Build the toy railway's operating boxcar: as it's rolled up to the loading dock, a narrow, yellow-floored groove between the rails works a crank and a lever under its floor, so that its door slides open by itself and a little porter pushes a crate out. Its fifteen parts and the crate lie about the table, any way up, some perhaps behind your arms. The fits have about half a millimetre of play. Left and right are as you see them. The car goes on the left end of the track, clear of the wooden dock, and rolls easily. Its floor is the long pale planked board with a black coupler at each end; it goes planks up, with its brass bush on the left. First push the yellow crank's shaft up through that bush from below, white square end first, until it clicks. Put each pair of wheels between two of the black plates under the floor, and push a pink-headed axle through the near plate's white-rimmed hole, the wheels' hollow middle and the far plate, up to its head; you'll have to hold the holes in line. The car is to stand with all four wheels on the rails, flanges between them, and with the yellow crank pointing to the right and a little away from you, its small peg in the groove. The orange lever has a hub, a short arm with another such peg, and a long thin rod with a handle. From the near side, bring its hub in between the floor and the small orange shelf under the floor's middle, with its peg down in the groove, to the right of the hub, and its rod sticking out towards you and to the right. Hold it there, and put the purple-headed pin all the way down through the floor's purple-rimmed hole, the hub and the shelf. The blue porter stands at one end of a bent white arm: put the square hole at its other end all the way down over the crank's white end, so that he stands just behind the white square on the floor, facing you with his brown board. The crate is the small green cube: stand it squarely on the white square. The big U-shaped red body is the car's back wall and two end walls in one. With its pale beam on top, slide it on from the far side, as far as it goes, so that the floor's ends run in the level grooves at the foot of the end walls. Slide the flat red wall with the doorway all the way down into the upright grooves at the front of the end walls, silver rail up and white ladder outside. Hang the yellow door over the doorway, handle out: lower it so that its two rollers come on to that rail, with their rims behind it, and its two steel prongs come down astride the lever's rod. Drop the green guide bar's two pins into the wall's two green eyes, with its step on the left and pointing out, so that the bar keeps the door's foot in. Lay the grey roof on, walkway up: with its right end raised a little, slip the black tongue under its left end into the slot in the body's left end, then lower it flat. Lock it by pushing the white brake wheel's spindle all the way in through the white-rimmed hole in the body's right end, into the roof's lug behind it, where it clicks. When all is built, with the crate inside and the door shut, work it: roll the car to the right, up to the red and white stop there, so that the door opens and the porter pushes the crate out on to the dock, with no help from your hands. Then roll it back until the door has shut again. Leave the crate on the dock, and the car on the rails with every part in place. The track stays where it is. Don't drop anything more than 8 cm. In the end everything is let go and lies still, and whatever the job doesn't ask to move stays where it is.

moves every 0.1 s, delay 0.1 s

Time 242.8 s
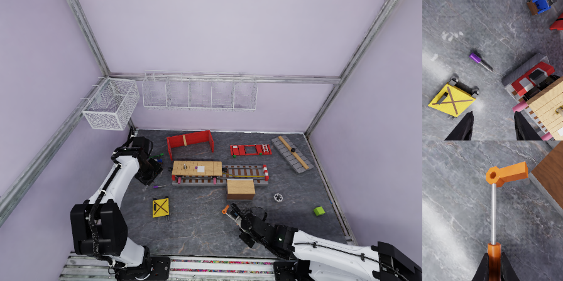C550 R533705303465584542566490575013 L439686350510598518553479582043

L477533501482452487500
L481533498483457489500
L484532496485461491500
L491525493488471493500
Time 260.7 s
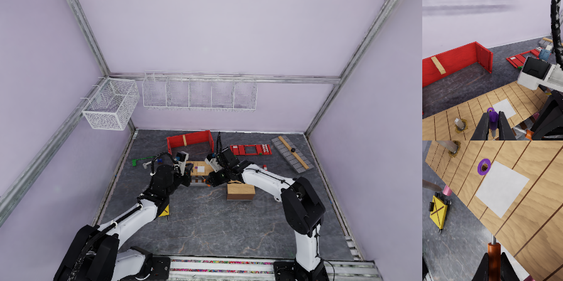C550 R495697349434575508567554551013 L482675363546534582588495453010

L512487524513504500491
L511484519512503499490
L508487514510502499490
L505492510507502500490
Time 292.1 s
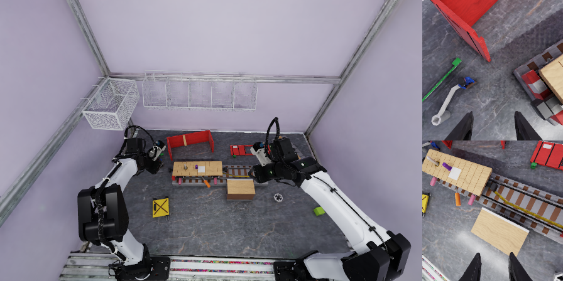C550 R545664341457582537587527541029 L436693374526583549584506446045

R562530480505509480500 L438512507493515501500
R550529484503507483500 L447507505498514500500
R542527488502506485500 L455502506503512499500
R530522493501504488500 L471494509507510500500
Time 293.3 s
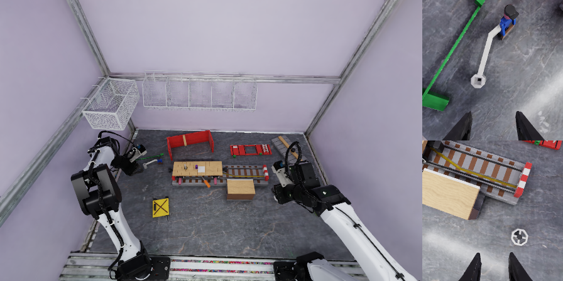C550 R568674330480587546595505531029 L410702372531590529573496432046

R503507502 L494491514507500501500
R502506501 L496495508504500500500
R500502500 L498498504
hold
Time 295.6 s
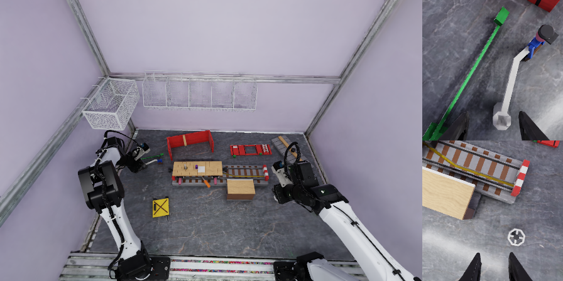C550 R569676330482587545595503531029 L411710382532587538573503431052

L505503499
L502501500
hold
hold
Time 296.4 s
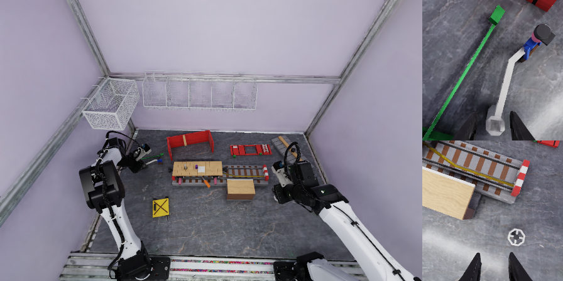C550 R569676330482587545595503531029 L412711382532587537573502432025

L500500499499500500483
L500500499499500500484
L500500499499500500484
L501488497
L502476494497500499490
L501470497499500499490
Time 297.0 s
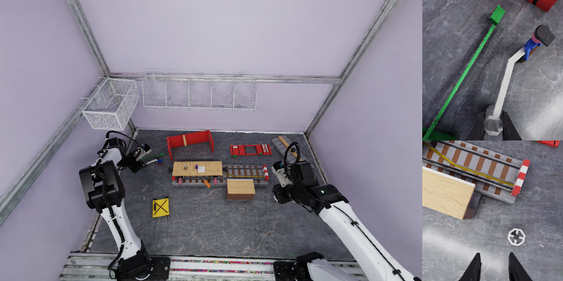C550 R569676330482588545595503531029 L413711381533588535573500432017

L498466502502500501490
L497470505504500502490
L497474505504500502490
L497475505504500502490
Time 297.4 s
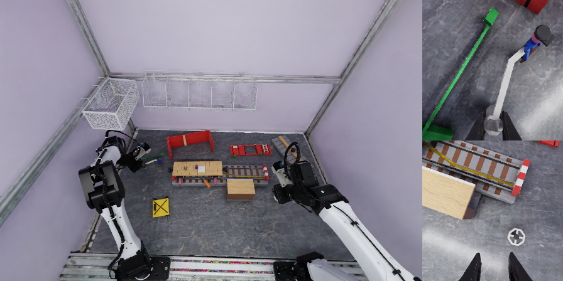C550 R569676330482588545595503531029 L413709380534588533573497432017

L496475506505500502490
L496476506505500502490
L496477506505500502490
L497479506505500502490
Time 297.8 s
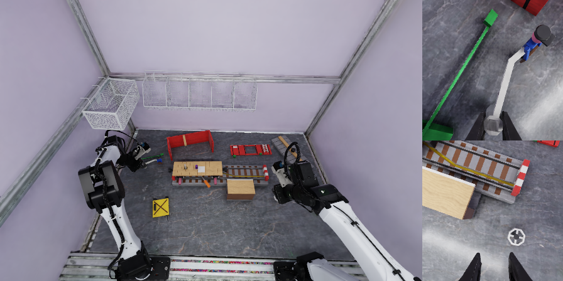C550 R569676330482588545595503531029 L413706381534588533573498432017

L497484504504500502490
L499493502
hold
L500504499
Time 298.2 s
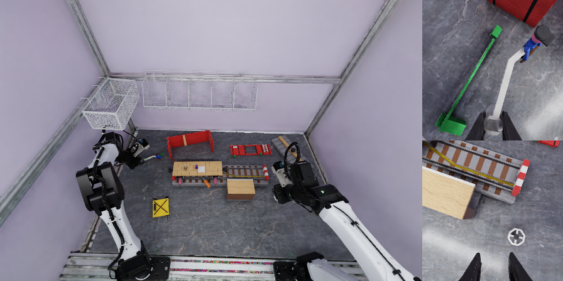C550 R569676330482588545595503531029 L412701382532587537573502432017

L500504499
L500504499
L500504499
L500504499
L500503499
L501503499
L500503499
L500503499
L500503499
L501503499
L501503499
L500503499
L500503499
L500503500
R491492516506501498505 L506491490497500499490
R482483531511501497505 L512479480494499498490
R461475547518501497511 L524458473495499499490
R445468558524502498509 L534437471497499501490
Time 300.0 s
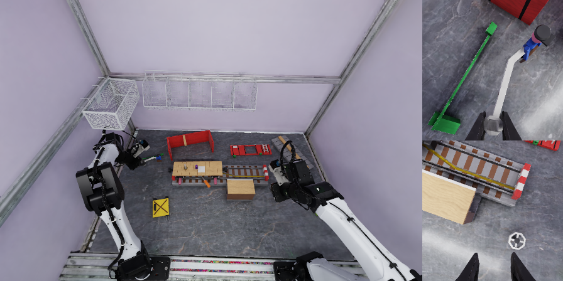C550 R566675334485587547595499532036 L414701379534588534573498432017

R430470555526503501513 L547425474499499503490
R424473550527505504509 L554426476500498503490
R420479538526507507513 L559439475498496503490
R418481529526507510509 L560449474497494503490
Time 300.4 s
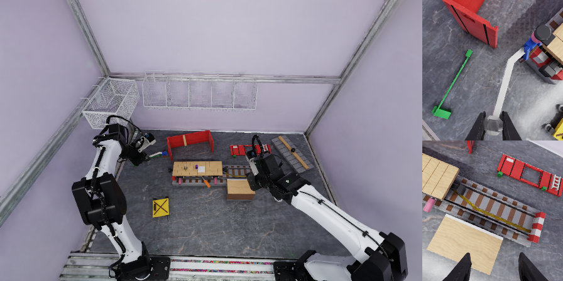C550 R540672349485576563593489536054 L432676372532588536571503430017

R416485516526508514514 L563457477499492502490
R416487507525508517509 L565460482502491502490
R419491495524508520514 L569471494506489499490
R421493488522507522510 L572480505510488497490
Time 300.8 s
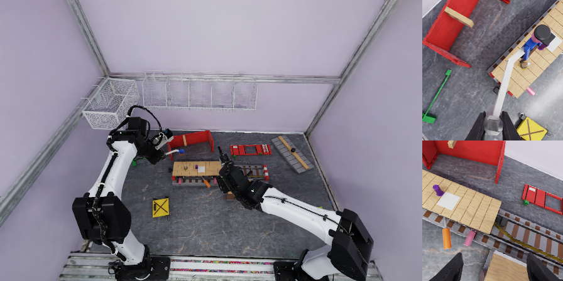C550 R515675349480564574593488535069 L453665366531588537571505430017

R427499478520507524518 L554508514507488497490
R432507471518506524513 L536528520504489497490
R445516474514505521508 L512531521502489498490
R457525478510504517500 L501529520502491500490
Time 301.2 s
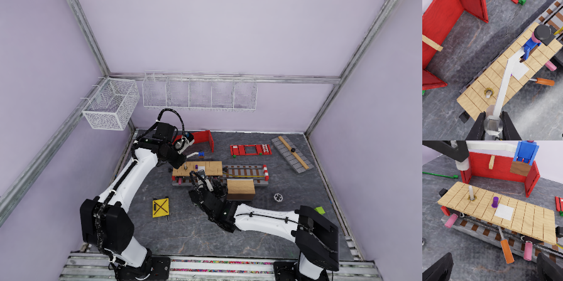C550 R488681340470547583593497535088 L473670364532586539573503432017

R477522496507504511500 L498520515502494501490
R491516510505505506500 L497513509502496501490
R500504514504505504500 L498505508503497501490
R502497512503505504500 L498502507503497501490
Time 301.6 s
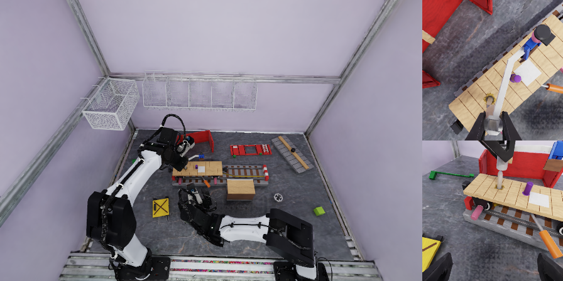C550 R479690335467541585593501536089 L473678365530587538577501436017

R502494509503504504500 L498499508503497501490
R501494507503503503500 L498498507503498501490
R501495506503503503500 L498498507502498501490
R501496506502503502500 L498498506502498501490
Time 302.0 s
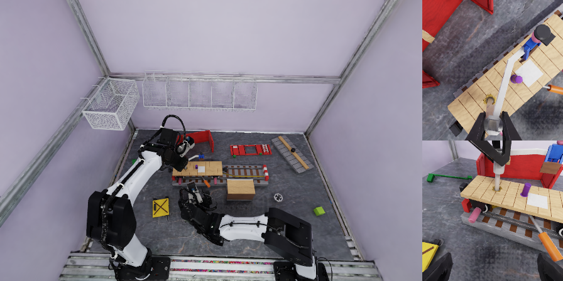C550 R479690337467540586594502535089 L473678366530587539577502436017

R502498505502503501500 L498498506502498501490
R501499504 L499498505
R500499502 L499499504
R499498501 L500499502
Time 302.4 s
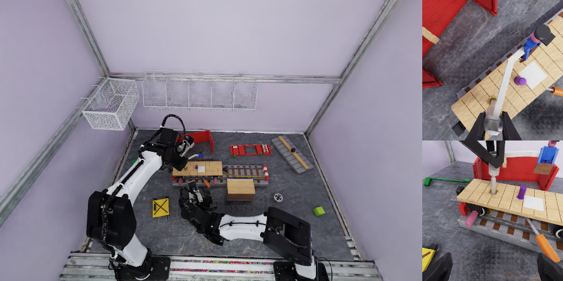C550 R480690338469538587595502532089 L472678367529587540578503438017

R499498500
hold
hold
L501498501
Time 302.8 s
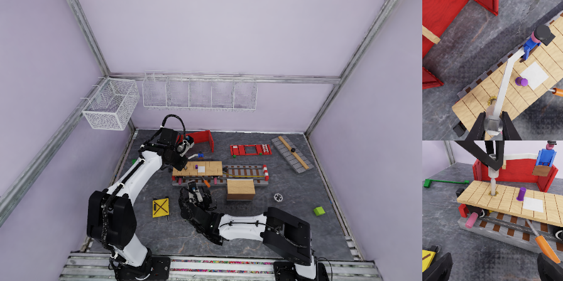C550 R479689338469537588595503532089 L472678367529587541578503438017

L501498501
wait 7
L499503499499500499490
L498505498497499498490
L498506498497499498490
L499506498497499498490
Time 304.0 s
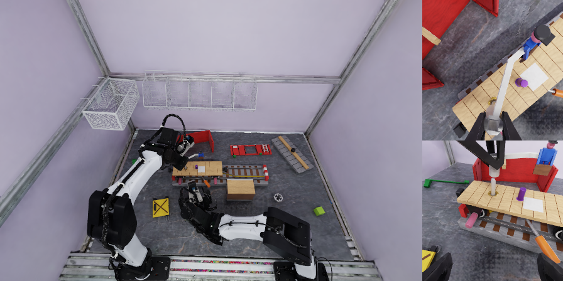C550 R479689338469537588595503532089 L472678368529587541578503438017

L499504497498500498490
L499502497
L499502497
L499502497
L499502497
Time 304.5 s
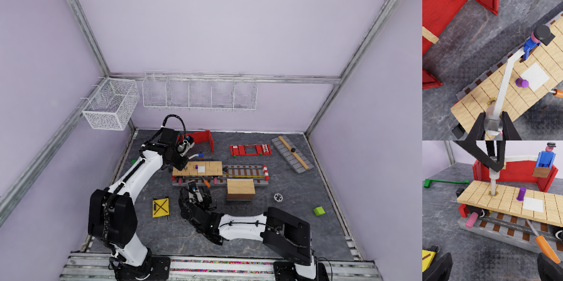C550 R479689338469537588595503532089 L472679368529587540578502438017

L499502498
L499502498
L499502498
L499502498
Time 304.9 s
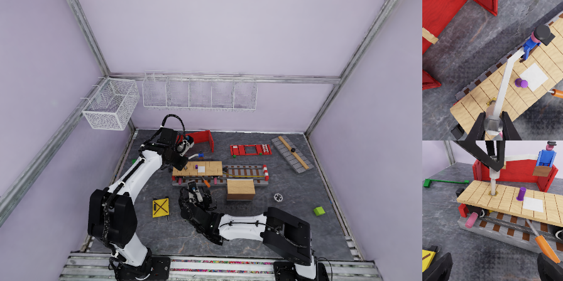C550 R479689338469537588595502532089 L472679368530587540578501438017

L499502498
L499503498
L500502498
L500502498
L500501498
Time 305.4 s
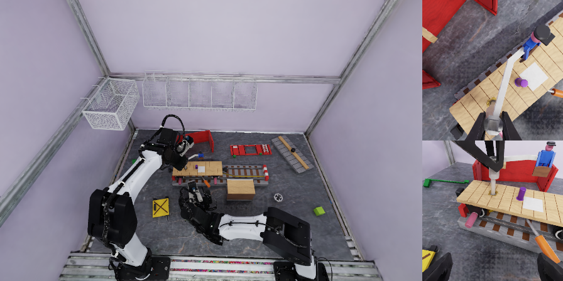C550 R479689338469538588595502532089 L472679367530587539579501438017

hold
hold
hold
hold
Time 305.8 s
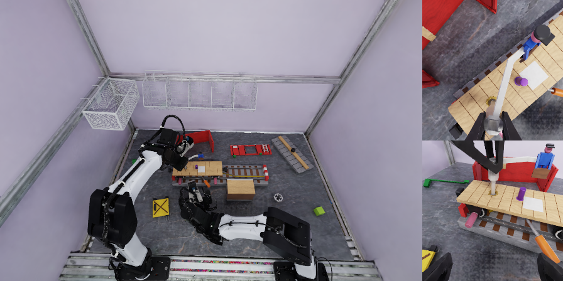C550 R479689338469538588595502532089 L472680367530587539579500438017

hold
L500501501
L501503502
L501506501
L501508500
L501507501
L501504500
hold
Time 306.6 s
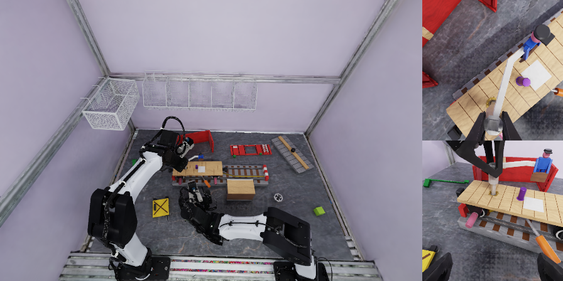C550 R479689338469538588595502532089 L472682367530587539579500438017

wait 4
L501505502
L501508505502500500490
L500513504
L500517503501500500490
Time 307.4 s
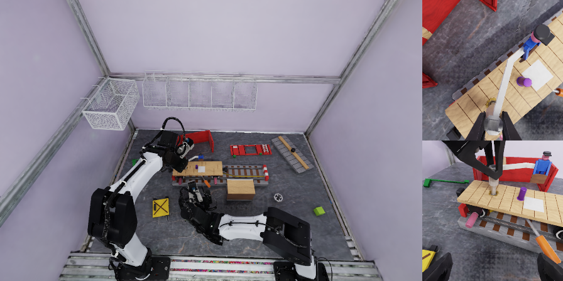C550 R479689338469538587595502532089 L472683367530587539579501438017

L500515501500500500490
L500513500499500500490
L500510500
L500507500
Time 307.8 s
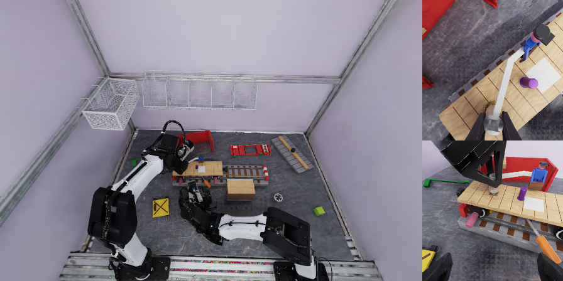C550 R479689338469538587595502532089 L472687367531586540579501438017

L500506500
L500505500
L501505500
L501505500
L500504500
L500503500
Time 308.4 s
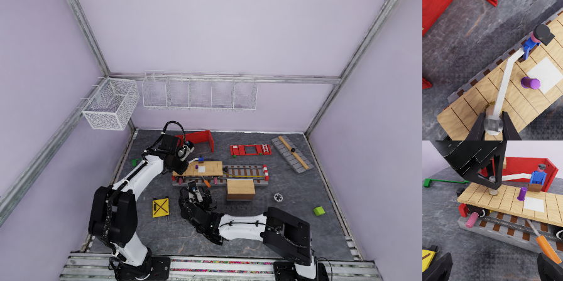C550 R479689338469538587595502532089 L472688367530587540579501438017

L500502499
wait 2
L500501499499500500526
L500501499499500500526
L500501499499500500521
